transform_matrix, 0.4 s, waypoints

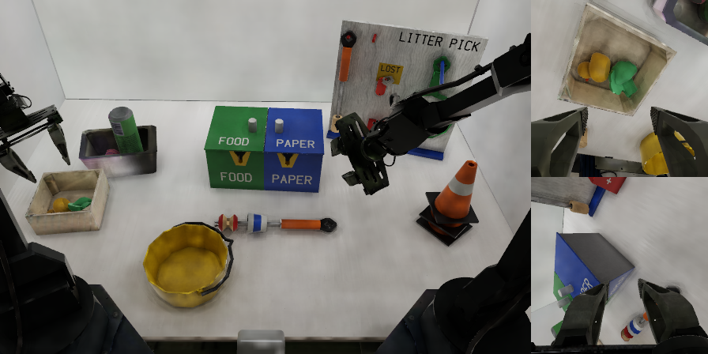R 372 -158 120, 57 21 -79, -69 -40 -60, 41. L 342 437 136, -13 -29 -95, 53 -83 18, 65. Camera -257 -6 697, 72 1 -70, 1 -100 0
right matrix: 0.444 -0.691 0.570 0.372 -0.892 -0.400 0.209 -0.158 0.084 -0.601 -0.794 0.120; gripper: 0.041
left matrix: 0.839 0.527 -0.132 0.342 0.477 -0.831 -0.288 0.437 -0.262 0.179 -0.948 0.136; gripper: 0.065

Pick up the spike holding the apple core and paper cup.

right matrix: 0.279 -0.923 0.267 0.329 -0.905 -0.160 0.394 -0.126 -0.321 -0.351 -0.880 0.090; gripper: 0.042
left matrix: 0.840 0.527 -0.134 0.342 0.475 -0.831 -0.288 0.437 -0.263 0.179 -0.948 0.136; gripper: 0.066
